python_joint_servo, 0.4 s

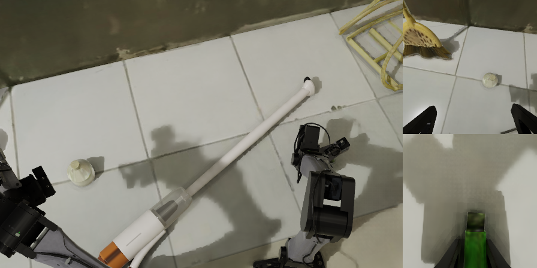R joints -19 96 44 -13 30 49, 294 -403 14, 18 -58 -79, -96 -27 -2, 30. L joints 49 74 103 -75 23 22, 241 400 369, 70 23 -67, 32 -95 0, 92. Camera -104 52 1204, 43 -7 -90, -16 -99 0
right.servo_j([-0.332, 1.682, 0.772, -0.220, 0.521, 0.849])
right.gripper.move(0.030)
left.servo_j([0.854, 1.285, 1.796, -1.309, 0.400, 0.375])
left.gripper.move(0.092)

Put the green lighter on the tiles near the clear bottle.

right.servo_j([-0.330, 1.702, 0.762, -0.251, 0.505, 0.859])
right.gripper.move(0.014)
